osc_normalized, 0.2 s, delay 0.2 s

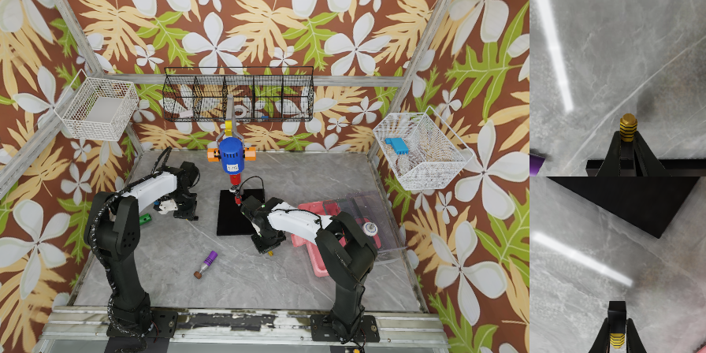R 232 -74 42, 0 0 -100, 50 -87 0, 14. L 351 225 45, -1 0 -100, 100 0 -1, 14. Camera -127 -66 871, 64 1 -77, 2 -100 0

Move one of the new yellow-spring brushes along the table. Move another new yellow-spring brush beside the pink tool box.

[0.009, 0.012, -0.080, 0.012, -0.012, 0.000, 0.78, 0.020, -0.005, -0.091, -0.015, -0.020, 0.001, 0.77]
